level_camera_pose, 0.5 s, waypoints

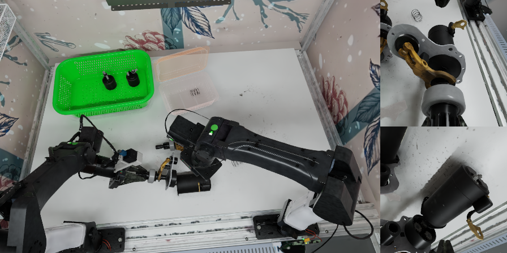R 8 708 214, -17 99 -1, 71 11 -70, 0. L -160 744 206, 85 53 -7, 1 -16 -99, 25. Camera 847, -1 89 45, 100 1 0
R502677303483599499571511430000 L460686302585553493501484401025

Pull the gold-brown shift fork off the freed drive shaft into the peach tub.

R508670306465594497564521426040 L458682300578563500501498400000
